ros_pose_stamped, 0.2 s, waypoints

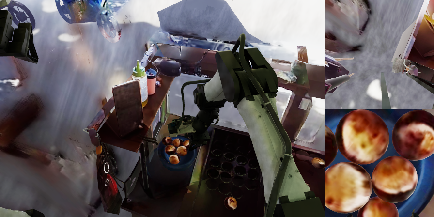R 442 -113 -194, 3 34 -94, 98 15 8, 54. L 269 269 304, 47 0 -88, -2 -100 -1, 92. Camera -130 -11 542, 72 -1 -70, -4 -100 -3
right_pose: {position: {x: 0.4416, y: -0.1131, z: -0.1940}, orientation: {x: -0.635, y: -0.752, z: -0.141, w: 0.102}}
right_gripper: {position: 0.0536}
left_pose: {position: {x: 0.2685, y: 0.2689, z: 0.3040}, orientation: {x: -0.971, y: 0.010, z: -0.241, w: 0.002}}
left_gripper: {position: 0.0918}

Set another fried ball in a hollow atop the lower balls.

right_pose: {position: {x: 0.4528, y: -0.1301, z: -0.1636}, orientation: {x: -0.635, y: -0.752, z: -0.138, w: 0.109}}
right_gripper: {position: 0.0538}
left_pose: {position: {x: 0.2687, y: 0.2689, z: 0.3042}, orientation: {x: -0.970, y: 0.010, z: -0.241, w: 0.002}}
